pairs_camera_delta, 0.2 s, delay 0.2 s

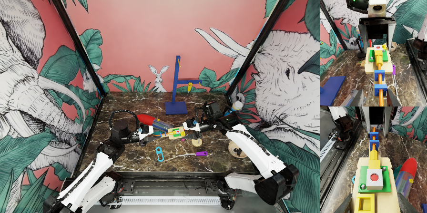R 115 134 678, -87 33 36, -16 -88 44, 56. L -13 139 657, 96 -6 25, 17 89 -42, 29. Camera 886, 0 -62 -78

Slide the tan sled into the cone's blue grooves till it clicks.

R: position x=+1 y=-1 z=+1 rotation rx=+0.1 ry=+0.1 rz=+0.3 grip=-42 | L: position x=+0 y=+3 z=+1 rotation rx=-0.2 ry=+0.5 rz=+0.3 grip=+1
